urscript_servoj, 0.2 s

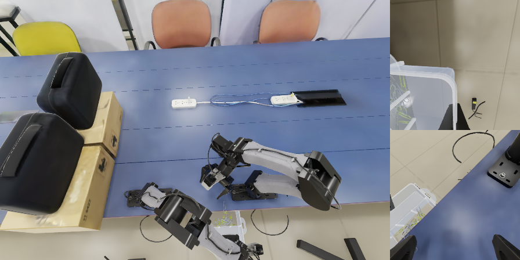R joints 46 60 29 -53 -48 -82, 7 -34 80, -50 56 -66, 75 66 -1, 92. L joints -126 127 80 -41 -12 -36, -198 -109 -62, 17 -13 -98, -98 0 -18, 2. Camera -182 19 835, 54 0 -84, -5 -100 -3
servoj([0.8085, 1.0547, 0.5122, -0.9321, -0.8322, -1.4387]) # right
rq_move(0) # right
servoj([-2.1980, 2.2217, 1.3906, -0.7211, -0.2087, -0.6196]) # left
rq_move(248) # left

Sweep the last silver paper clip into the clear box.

servoj([0.8915, 1.1747, 0.4871, -0.8553, -0.9760, -1.6386]) # right
servoj([-2.1921, 2.2265, 1.3984, -0.7336, -0.2137, -0.6085]) # left
rq_move(255) # left
